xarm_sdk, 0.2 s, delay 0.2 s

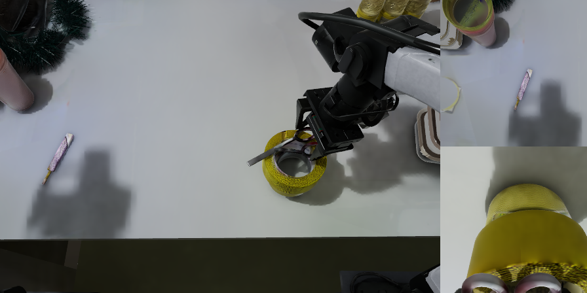R 277 -167 104, -8 28 -96, -96 -26 1, 60. L 280 356 321, 50 -3 -86, -4 -100 1, 92. Camera 9 -7 699, 41 0 -91, -5 -100 -2
right.set_servo_cartesian([277.2, -167.5, 104.3, 179.7, 16.8, -74.7])
right.set_gripper_position(556)
left.set_servo_cartesian([279.6, 355.7, 321.4, 179.3, -30.3, -1.7])
left.set_gripper_position(850)

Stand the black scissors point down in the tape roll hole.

right.set_servo_cartesian([274.2, -169.8, 103.4, 179.2, 16.4, -75.1])
right.set_gripper_position(180)
